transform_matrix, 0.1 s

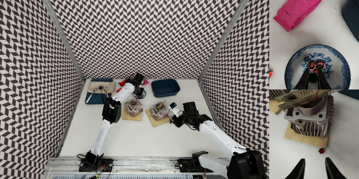R 268 -199 107, 43 36 -83, 59 -80 -4, 35. L 531 35 59, 38 -18 -91, -40 -92 2, 19. Camera -115 61 899, 63 1 -78, 0 -100 -1
right matrix: 0.680 0.592 0.431 0.268 0.476 -0.805 0.355 -0.199 0.558 -0.037 -0.829 0.107; gripper: 0.035
left matrix: 0.834 -0.398 0.382 0.531 -0.355 -0.917 -0.181 0.035 0.422 0.015 -0.907 0.059; gripper: 0.019

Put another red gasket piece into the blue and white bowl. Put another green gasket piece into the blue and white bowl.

right matrix: 0.681 0.510 0.526 0.262 0.401 -0.860 0.315 -0.219 0.613 -0.004 -0.790 0.073; gripper: 0.036
left matrix: 0.837 -0.405 0.366 0.528 -0.370 -0.914 -0.166 0.031 0.402 0.004 -0.915 0.040; gripper: 0.032
